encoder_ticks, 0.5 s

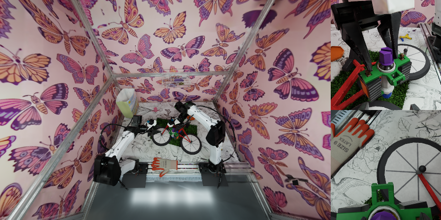R joints 36 115 110 -86 -41 -90, 246 -1 205, -39 54 -74, 82 57 -1, 47. L joints -10 69 46 -27 70 48, 228 106 235, 7 -97 -24, -100 -7 0, 38. Camera -116 49 883, 64 1 -77, 0 -100 -2
2452,3355,3300,1066,1578,1025,47,1936,2835,2570,1740,2843,2594,38

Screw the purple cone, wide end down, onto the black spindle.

2457,3159,3064,1346,1619,1362,48,1936,2835,2570,1740,2843,2594,39
